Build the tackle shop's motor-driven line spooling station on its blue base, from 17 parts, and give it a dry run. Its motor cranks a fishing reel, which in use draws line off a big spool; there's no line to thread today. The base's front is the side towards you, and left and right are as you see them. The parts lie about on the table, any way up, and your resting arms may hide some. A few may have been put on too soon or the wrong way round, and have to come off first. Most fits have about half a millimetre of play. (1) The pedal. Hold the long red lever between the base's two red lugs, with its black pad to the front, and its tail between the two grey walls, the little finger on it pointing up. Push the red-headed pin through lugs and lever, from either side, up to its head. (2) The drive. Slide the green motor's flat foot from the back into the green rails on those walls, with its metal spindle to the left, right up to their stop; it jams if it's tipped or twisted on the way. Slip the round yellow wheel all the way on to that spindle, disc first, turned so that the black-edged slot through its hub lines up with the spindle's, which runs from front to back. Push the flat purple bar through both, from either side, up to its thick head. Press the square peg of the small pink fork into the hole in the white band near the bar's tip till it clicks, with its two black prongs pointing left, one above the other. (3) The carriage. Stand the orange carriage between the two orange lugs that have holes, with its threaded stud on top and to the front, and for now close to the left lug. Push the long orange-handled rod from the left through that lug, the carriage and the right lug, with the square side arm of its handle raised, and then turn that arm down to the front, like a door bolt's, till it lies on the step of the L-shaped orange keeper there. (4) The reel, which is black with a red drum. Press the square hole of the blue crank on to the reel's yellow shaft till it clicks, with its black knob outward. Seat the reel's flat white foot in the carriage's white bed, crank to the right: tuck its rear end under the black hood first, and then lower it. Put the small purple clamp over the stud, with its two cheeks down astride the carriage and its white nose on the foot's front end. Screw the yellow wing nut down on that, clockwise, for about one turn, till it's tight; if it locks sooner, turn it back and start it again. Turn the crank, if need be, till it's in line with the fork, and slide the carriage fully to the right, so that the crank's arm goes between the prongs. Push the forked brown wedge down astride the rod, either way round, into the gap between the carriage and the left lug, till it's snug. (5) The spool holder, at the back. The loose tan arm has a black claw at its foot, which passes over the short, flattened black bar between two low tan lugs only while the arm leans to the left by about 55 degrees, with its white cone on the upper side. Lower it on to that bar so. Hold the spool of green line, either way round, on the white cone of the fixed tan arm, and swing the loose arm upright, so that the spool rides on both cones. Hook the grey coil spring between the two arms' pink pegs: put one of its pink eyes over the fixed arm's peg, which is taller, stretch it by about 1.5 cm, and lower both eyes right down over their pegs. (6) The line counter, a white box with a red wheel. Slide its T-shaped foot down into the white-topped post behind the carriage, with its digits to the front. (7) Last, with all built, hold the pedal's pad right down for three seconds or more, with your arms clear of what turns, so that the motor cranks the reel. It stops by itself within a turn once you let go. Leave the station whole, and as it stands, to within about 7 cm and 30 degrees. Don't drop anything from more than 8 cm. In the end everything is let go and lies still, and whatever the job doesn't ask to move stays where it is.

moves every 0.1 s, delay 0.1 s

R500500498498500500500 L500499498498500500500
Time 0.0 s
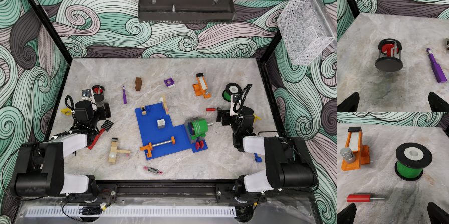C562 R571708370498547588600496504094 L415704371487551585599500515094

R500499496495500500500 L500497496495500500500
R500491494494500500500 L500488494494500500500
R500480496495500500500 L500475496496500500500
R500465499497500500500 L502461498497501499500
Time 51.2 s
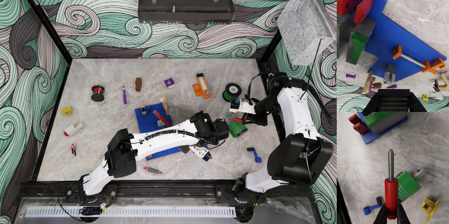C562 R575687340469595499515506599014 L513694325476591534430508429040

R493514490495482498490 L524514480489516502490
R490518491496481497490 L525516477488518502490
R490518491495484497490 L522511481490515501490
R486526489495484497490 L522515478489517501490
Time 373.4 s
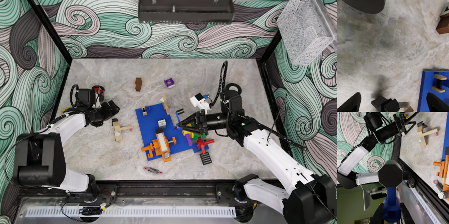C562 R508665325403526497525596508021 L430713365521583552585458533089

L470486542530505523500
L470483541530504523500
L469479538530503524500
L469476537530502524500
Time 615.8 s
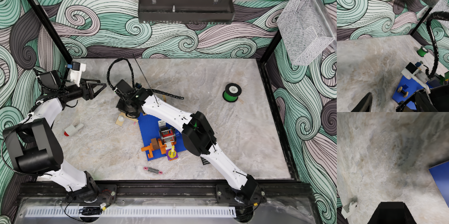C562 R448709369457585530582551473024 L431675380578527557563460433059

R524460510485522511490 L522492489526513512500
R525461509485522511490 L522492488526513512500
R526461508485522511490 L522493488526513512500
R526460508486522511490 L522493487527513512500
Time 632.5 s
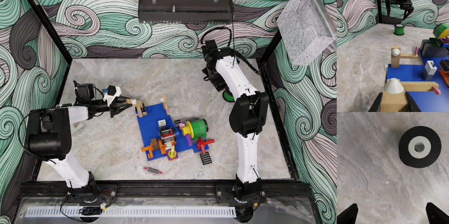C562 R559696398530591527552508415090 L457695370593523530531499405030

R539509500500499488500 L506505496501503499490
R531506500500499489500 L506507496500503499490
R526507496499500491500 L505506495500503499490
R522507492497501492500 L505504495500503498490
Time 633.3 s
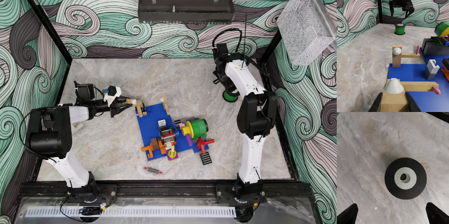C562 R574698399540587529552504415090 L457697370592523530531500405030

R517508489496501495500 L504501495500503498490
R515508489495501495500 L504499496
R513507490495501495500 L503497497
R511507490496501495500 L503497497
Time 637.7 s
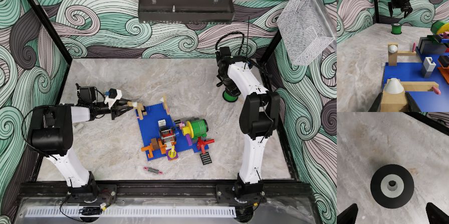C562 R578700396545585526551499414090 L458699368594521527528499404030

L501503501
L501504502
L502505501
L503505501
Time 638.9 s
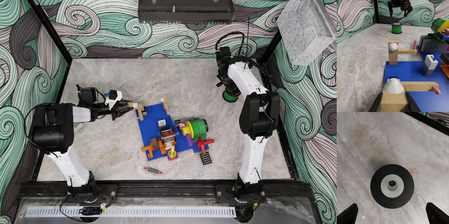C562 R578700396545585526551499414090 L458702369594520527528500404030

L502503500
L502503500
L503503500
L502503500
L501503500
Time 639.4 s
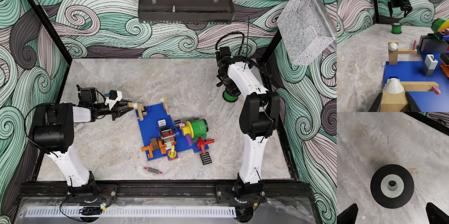C562 R578700396545585526551499414090 L458702369594520527528500404030

L500503501
L500503501
L500503501
L500502501
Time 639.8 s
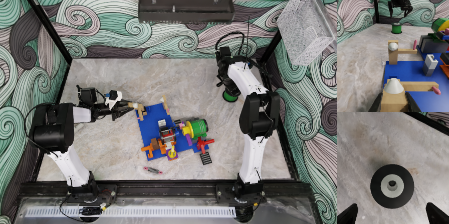C562 R578700396545585526551499414090 L458702369594521528528500404030

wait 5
L500500500
L500503500499499501490
L500506501
L500509500
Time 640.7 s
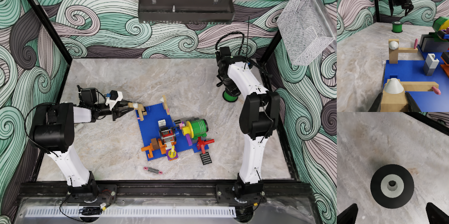C562 R578700396545585526551499414090 L458703369594521528529500404030

L499511500498499501490
L499510500
L499508499
L499509499498499501490
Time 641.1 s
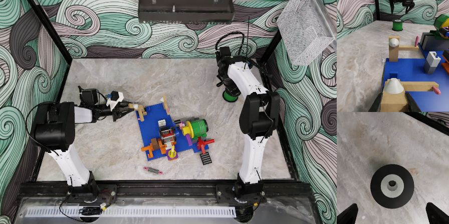C562 R578700396545585526551499414090 L459705369593522528529499404030

L498512499496498502490
L499512499496498502490
L499511499496498501490
L498511499496498501490
L498511499497498502490
L498511499497498502490
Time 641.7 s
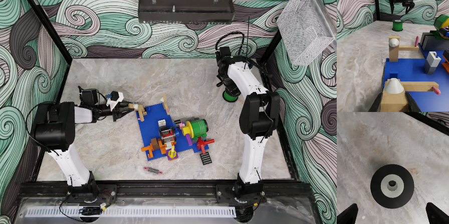C562 R578700396545585526551499414090 L459705369593522528529499404030

L498512499496498502490
L498511499496498502490
L499511499496498502490
R500503502501499501500 L499511499496498502490
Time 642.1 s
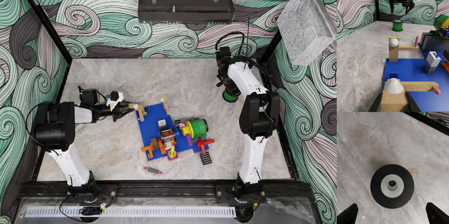C562 R578700396545585526551499414090 L459705369593522528529499404030

R499505504501497501500 L498511499496498502490
R499508504501497501500 L498511499496498502490
R499511502500496501500 L498511499496498502490
R504519501499497501500 L498511499496498502490
R507523502 L498511499496498502490
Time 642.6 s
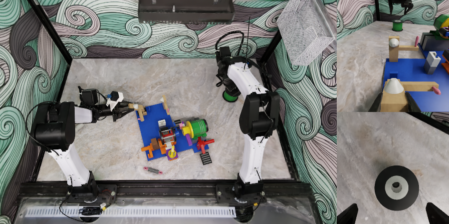C562 R578701398544585528553500415090 L458705369593522528529499404030

R509521503 L499511499496498502490
R509521503 L499511499496498502490
R508522502 L499511499496498502490
R506523500497499501500 L498511499496498502490
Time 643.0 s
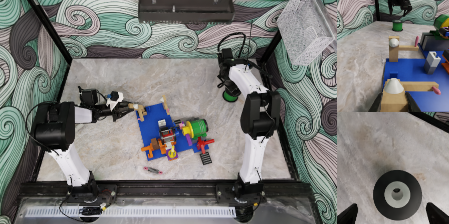C562 R580704399544585530553502416090 L458705369594522528529499404030

R505523498497499501500 L498511499496498502490
R505522498496500501500 L498511499496498502490
R505521497496500500500 L498511499496498502490
R505520498497500500500 L498511499496498502490
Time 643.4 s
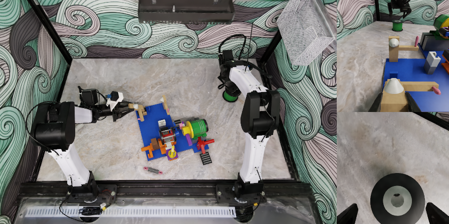C562 R582707400544585529553501416090 L458705369594522528529499404030

R505517498 L499511499496498502490
R505515497 L499511499496498502490
R505516496497500500500 L498511499496498502490
R504514496497500500500 L498511499496498502490
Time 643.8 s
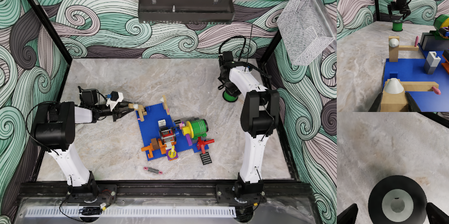C562 R582709400544585529553501415090 L458705369594522528529499404030

R503513496497500500500 L498511499496498502490
R502513496497499500500 L499511499496498502490
R502513496497499500500 L499511499496498502490
R502512496497500500500 L498511499496498502490
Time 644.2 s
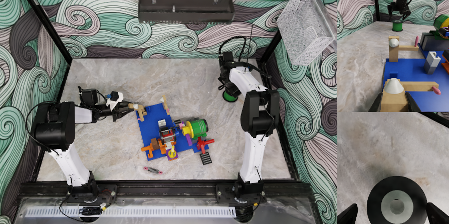C562 R583709400544585529553501416090 L458705369594522528529499404030

R501509497 L498511499496498502490
R501509497 L498511499496498502490
R501509497 L499511499496498502490
R501509497 L499511499496498502490
R499501496 L499511499496498502490
R496493496499500500500 L498511499496498502490
R493488493 L498511499496498502490
R491484491 L498511499496498502490
R488482486497501500500 L499510499496498502490
R487481482495501501500 L499511499496498502490
R487480484496501501500 L499511499496498502490
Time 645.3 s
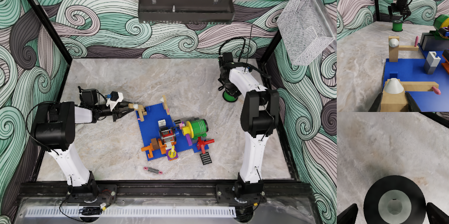C562 R583710398545585526553498416090 L458705369594521528529499404030

R484469492501500501500 L498510499496498502490
R482458497504499501500 L498511499496498502490
R485458499505499501500 L498510499496498502490
R488461501506499501500 L499510499496498502490
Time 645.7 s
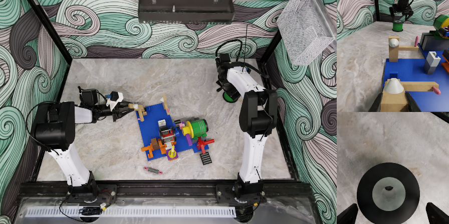C562 R580710395544587522554494416090 L458705369594521528529499404030

R492464501506500501500 L499510499496498502490
R493465502507500501500 L498510499496498502490
R493465502507500501500 L498511499496498502490
R493465503508500501500 L498510499496498502490
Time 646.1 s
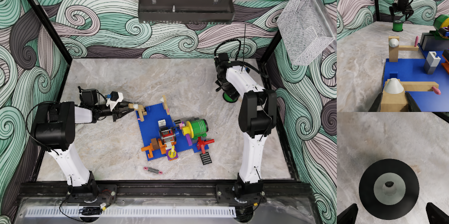C562 R579709394544587521554493416090 L458705369594521528529499404030

R494467504507500501500 L499510499496498502490
R495475504506500500500 L499510499496498502490
R498488502 L499511499496498502490
R501502498 L498511499496498502490
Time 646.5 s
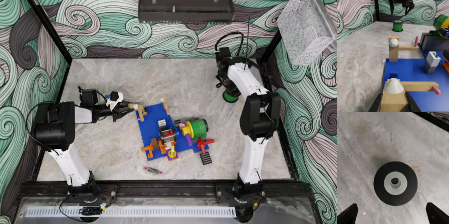C562 R577699396543586528554500416090 L458705369594521528529499404030

R502507497 L498510499496498502490
R502506498 L499510499496498502490
R502506498 L499511499496498502490
R502506498 L498511499496498502490
R502506498 L498510499496498502490
R502506498 L499510499496498502490
R502504499 L499511499496498502490
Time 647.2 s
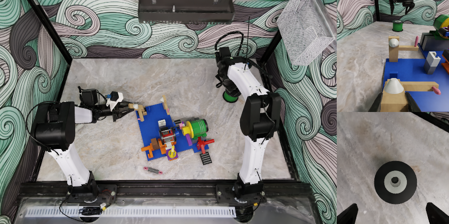C562 R577700395543586527554500416090 L458705369594521528529499404030

R501503500 L499511499496498502490
R501502501 L498511499496498502490
R501502501 L498510499496498502490
R500502501 L498511499496498502490
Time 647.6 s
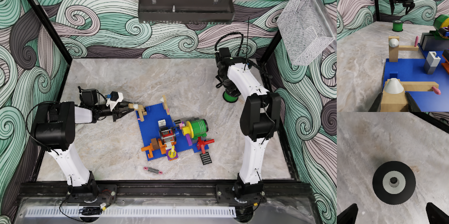C562 R577700395544586527554499416090 L458705369594521528529499404030

R500502501 L499510499496498502490
R500503501 L499511499496498502490
R500502501 L499511499496498502490
R500502501 L498510499496498502490
R502504502 L498510499496498502490
R505506503501500501500 L498511499496498502490
R506508503 L499511499496498502490
R505509502 L499510499496498502490
R507509504 L499510499496498502490
R508509506 L498510499496498502490
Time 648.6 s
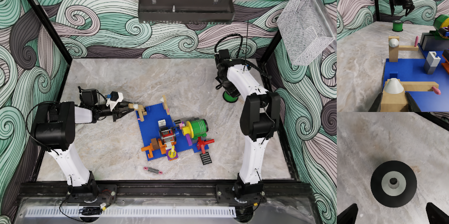C562 R578703395544586527554499416090 L458705369594521528529499404030

R510513508 L498511499496498502490
R510517509 L498511499496498502490
R508516507 L499510499496498502490
R507514506 L499510499496498502490
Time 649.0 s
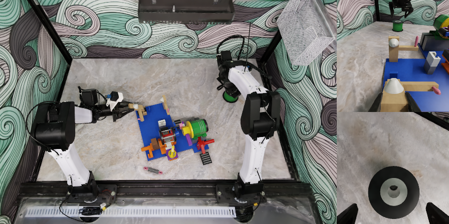C562 R580706397544585527553500415090 L458705369594521528529499404030

R505512505 L499511499496498502490
R505510504 L498511499496498502490
R505510504 L498511499496498502490
R505510504 L498510499496498502490
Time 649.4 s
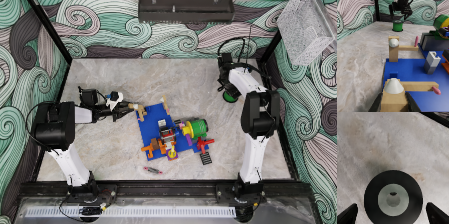C562 R582709397545585528553499415090 L458705369594521528529499404030

R504510504499499502500 L499510499496498502490
R504510503 L499510499496498502490
R503509502 L499511499496498502490
R503506503 L498510499496498502490
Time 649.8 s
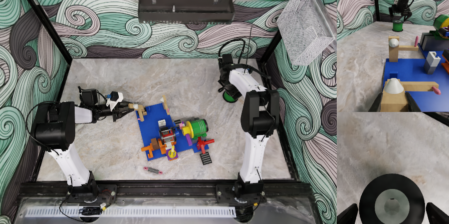C562 R583711398545585527553498415090 L458705369594521528529499404030

R502505502 L498510499496498502490
R502505501 L498511499496498502490
R501505501 L499511499496498502490
R500504501 L499510499496498502490
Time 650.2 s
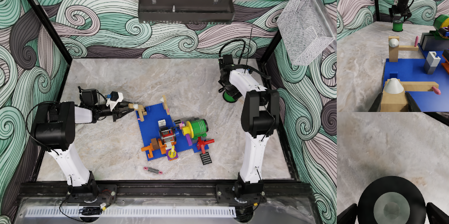C562 R584712398545585527553498416090 L458705369594521528529499404030

R500503502 L499511499496498502490
R500503501 L498511499496498502490
R500503501 L498511499496498502490
R500503501 L499510499496498502490
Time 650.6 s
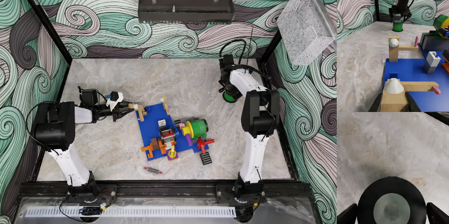C562 R584712398544586527554499416090 L458705369594521528529499404030

R499502500 L499510499496498502490
R499502500 L498511499496498502490
L498510499496498502490
L498510499496498502490
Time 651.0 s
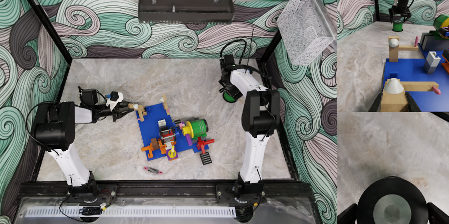C562 R584713398543586527554500416090 L458705369594521528529499404030

R499499500500500499460 L499510499496498502490
R497499499500500499460 L499511499496498502490
R497499499500500499460 L499511499496498502490
R498500499500500499460 L498510499496498502490
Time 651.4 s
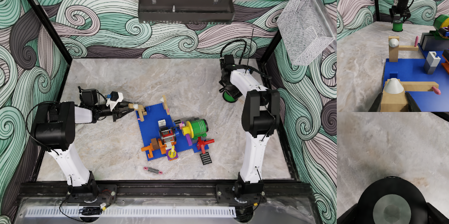C562 R584713398543586527554500416083 L458705369594521528529499404030

R499499499500501499460 L498510499496498502490
L499511499496498502490
L499511499496498502490
L498510499496498502490
L498510499496498502490
L498511499496498502490
R500492498499500499490 L499510499496498502490
R500484496498500500490 L499510499496498502490
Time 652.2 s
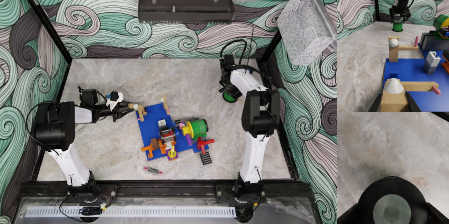C562 R584713398543586527554500416083 L458705369594521528529499404030

R493476504501498505490 L499511499496498502490
R486468514505497510490 L498511499496498502490
R481467524510496513490 L498510499496498502490
R480469529513495514490 L498510499496498502490
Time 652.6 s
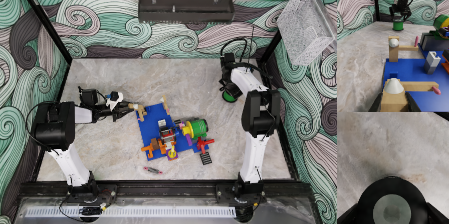C562 R581709399538588528555503416083 L458705369594521528529499404030

R480475528513495515490 L499511499496498502490
R480475530514495515490 L499511499496498502490
R475468539518494517490 L499510499496498502490
R470462547521492519490 L498510499496498502490
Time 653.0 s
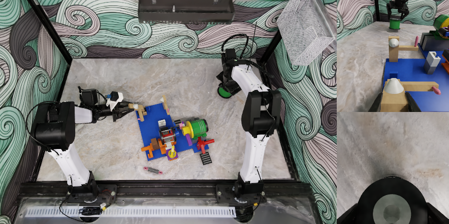C562 R577708403528591532557512418083 L458705369594521528529499404030

R476466541519493516490 L498511499496498502490
R474463541520492517490 L498511499496498502490
R471461541520491518490 L499510499496498502490
R468453545523489521490 L499510499496498502490
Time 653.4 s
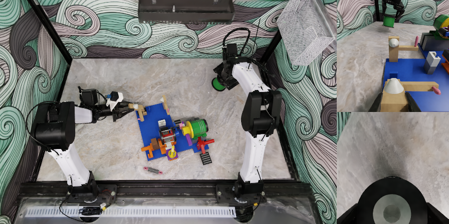C562 R569704411511590543558530424083 L458705369594521528529499404030

R466445549525488522490 L499511499496498502490
R465439547526486522490 L498511499496498502490
R465435545527485522490 L498511499496498502490
R465433541527484522490 L499510499496498502490
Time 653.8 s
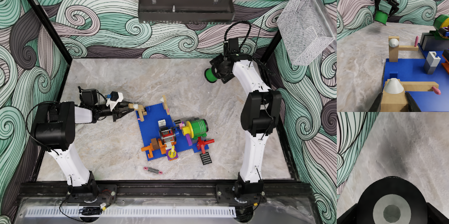C562 R561697419493584554557548433083 L458705369594521528529499404030

R465430538527483521490 L499510499496498502490
R474439531523487516490 L499511499496498502490
R469438525522486517490 L498511499496498502490
R463437520521484520490 L498511499496498502490
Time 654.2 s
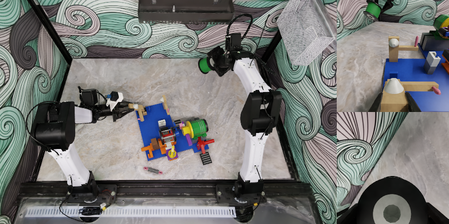C562 R552689425473574562554565447083 L458705369594521528529499404030

R454436515518482523490 L498511499496498502490
R448436511517481525490 L499510499496498502490
R460442510515485520490 L499510499496498502490
R455448502511484520490 L499511499496498502490
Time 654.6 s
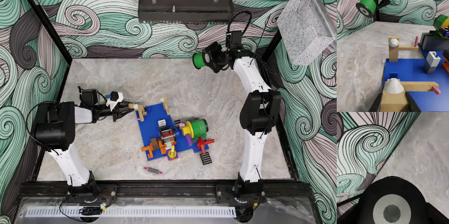C562 R544684426456566561547575453083 L458705369594521528529499404030

R451452497508483521490 L498511499496498502490
R459455497508485518490 L498510499496498502490
R457457492506484519490 L499511499496498502490
R454457488504483520490 L499511499496498502490
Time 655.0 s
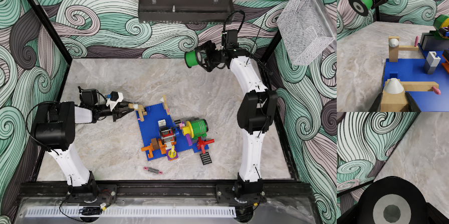C562 R532681424440560554539580455083 L458705369594521528529499404030

R463458491505486518490 L499510499496498502490
R459457486503484519490 L498511499496498502490
R457457482501482520490 L498511499496498502490
R454455477499480522490 L498510499496498502490
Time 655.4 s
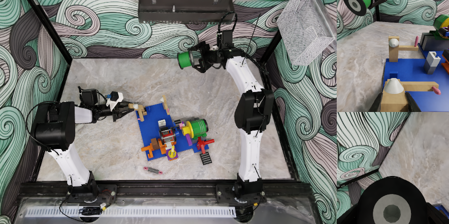C562 R524679421430555546533582453083 L458705369594521528529499404030

R451455472497479523490 L499510499496498502490
R452456468495478524490 L499510499496498502490
R455455466495478524490 L499510499496498502490
R459454465494478524490 L498510499496498502490
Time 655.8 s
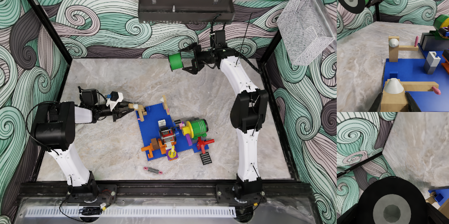C562 R511677415417546530526581448083 L458705369594521528529499404030

R462453464493477523490 L498511499496498502490
R465453463493477523490 L499511499496498502490
R467453461492477522490 L499510499496498502490
R471456459490478521490 L498510499496498502490
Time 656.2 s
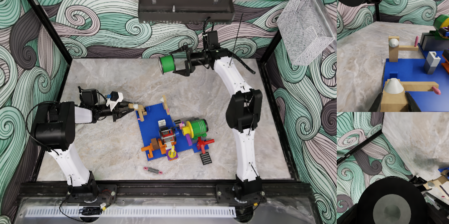C562 R500672406406533510521576439083 L458705369594521528529499404030

R473459460488478519490 L498511499496498502490
R476468463486482515490 L499511499496498502490
R478477466483485511490 L499510499496498502490
R482490469481490506490 L498511499496498502490
